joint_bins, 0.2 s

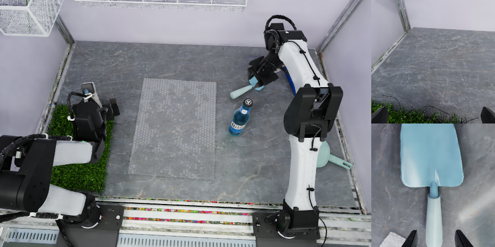R joints 5 143 134 -73 -10 62, 508 -235 65, 11 18 -98, -83 -53 -19, 41. L joints -4 90 20 50 -20 -2, 380 337 102, 90 28 -33, 27 -96 -7, 93. Camera -32 6 790, 43 2 -90, 5 -100 0

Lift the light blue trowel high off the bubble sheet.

130 130 119 139 128 130 111 128 128 128 128 128 128 255
